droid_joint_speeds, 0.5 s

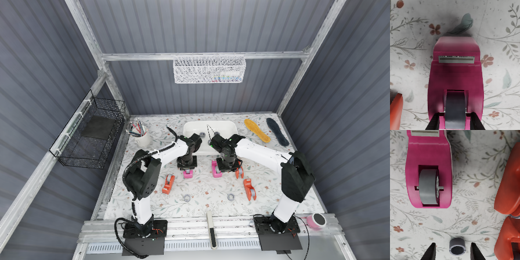R joints 42 102 79 -67 1 35, 240 -92 103, -1 -2 -100, 12 -99 2, 34. L joints -35 107 77 -59 0 -37, 276 109 59, -1 0 -100, 2 -100 0, 31. Camera -121 66 886, 63 0 -77, -2 -100 -1

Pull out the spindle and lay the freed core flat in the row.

[0.03, -0.11, -0.10, 0.09, 0.05, -0.04, 0.50, 0.00, 0.00, 0.02, -0.01, 0.00, -0.01, 1.00]
